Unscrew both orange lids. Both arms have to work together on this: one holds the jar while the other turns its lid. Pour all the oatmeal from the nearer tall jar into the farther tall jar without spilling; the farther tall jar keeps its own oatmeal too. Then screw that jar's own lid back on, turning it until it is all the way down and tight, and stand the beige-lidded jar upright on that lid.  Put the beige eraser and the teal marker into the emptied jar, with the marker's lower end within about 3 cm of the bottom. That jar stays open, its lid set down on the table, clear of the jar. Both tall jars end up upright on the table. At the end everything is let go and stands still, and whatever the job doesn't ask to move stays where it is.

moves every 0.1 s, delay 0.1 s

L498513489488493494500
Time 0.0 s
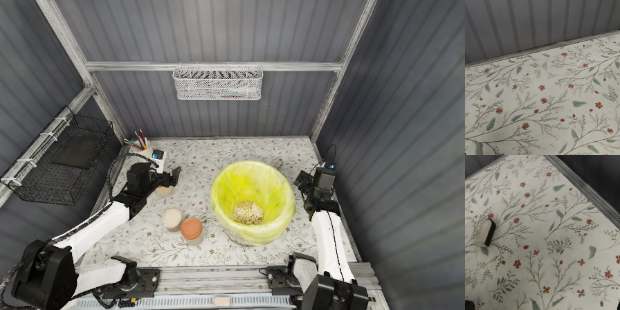C550 R583676356528559575585521451095 L434671374524538589596507471094

L496526478476487488500
L498526466468480482500
L499516461466475479500
L501506456465470478500
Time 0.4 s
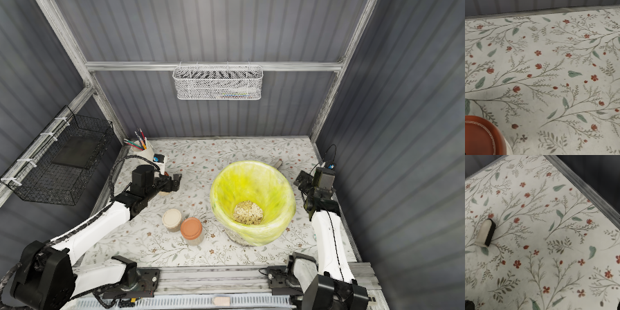C550 R583676356528559575585521451095 L435679367520555581598492481094

L501505452464467479500
L499509446461464482500
L498513442459461484500
L498517439457460488500
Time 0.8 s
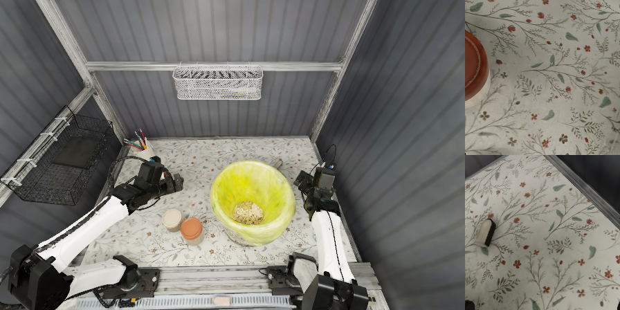C550 R583676356528559575585521451095 L439678355515576564594470513094

L498518435457459492500
L499515435457460495500
L502510436458462497500
L503509445463467499500
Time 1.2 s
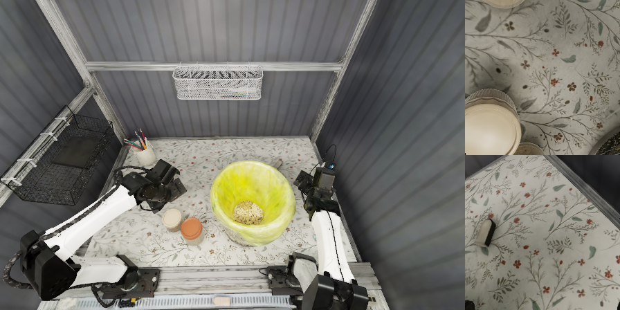C550 R583676356528559575585521451095 L442682340507594534579475555094

L505510452467472501500
L500514461475480503500
L496516469481486503500
L494511478488492503500
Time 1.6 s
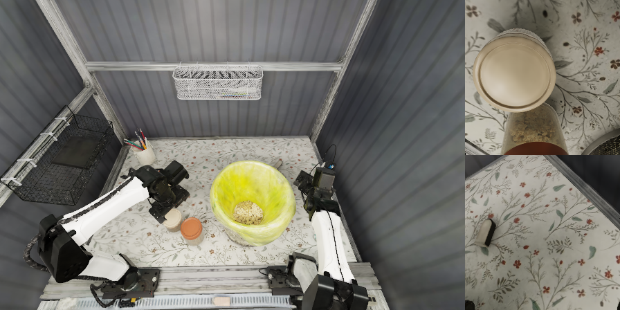C550 R583676356528559575585521451095 L445686330503600508563492577094

L493508482491495503500
L493504486493497503500
L494503488494498503500
L493503488494499503500
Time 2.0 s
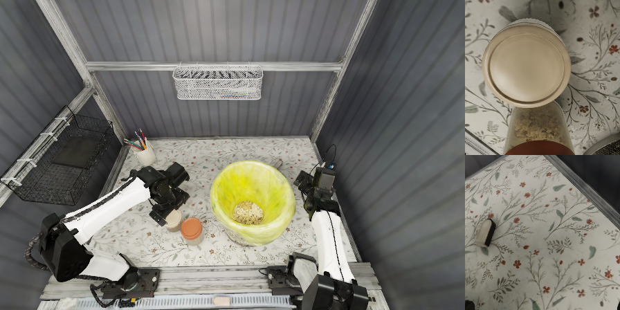C550 R583676356528559575585521451095 L445688328503600504559495581094

L493503488494499504500
L494502489495500503500
L496502492496500503500
L498502495
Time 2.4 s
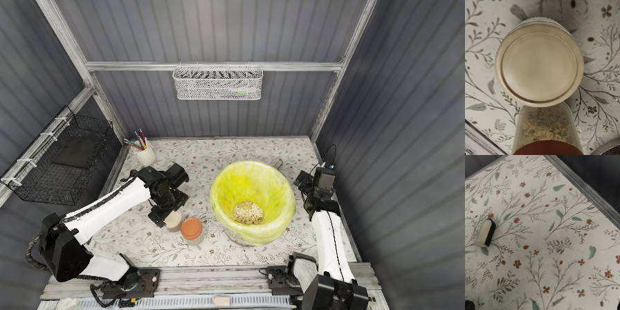C550 R583676356528559575585521451095 L443688326501600501558499581094

L499501498
hold
hold
hold
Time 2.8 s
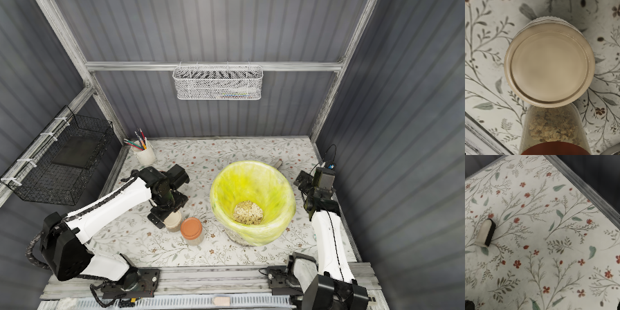C550 R583676356528559575585521451095 L443689325499600499559501581094

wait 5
L503509505502500498500
L505518509504500497500
L505528509503500497500
L505532509503500497500
L505533510503501498500
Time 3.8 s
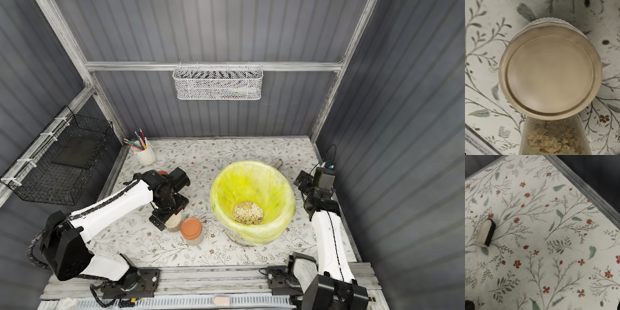C550 R583676356528559575585521451095 L443695325499600499559502581094

L505533509503501498500
L502531510503502498500
L499529511503502498500
L494524514503502498500
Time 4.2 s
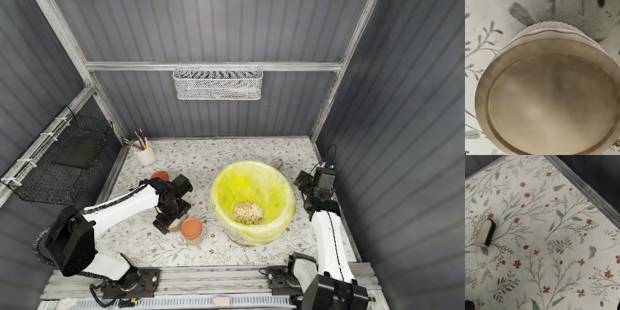C550 R583676356528559575585521451095 L443705325499600498559503581094

L491521517503501498500
L488517516503500498500
L487516514502499499500
L491511510
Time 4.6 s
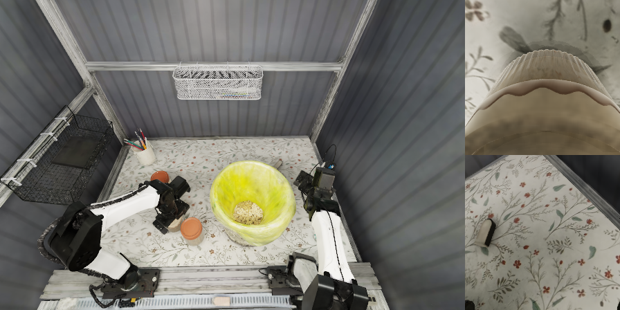C550 R583676356528559575585521451095 L439711327499600498558502581094

L496507507
L498503505
L498502504
L498502503
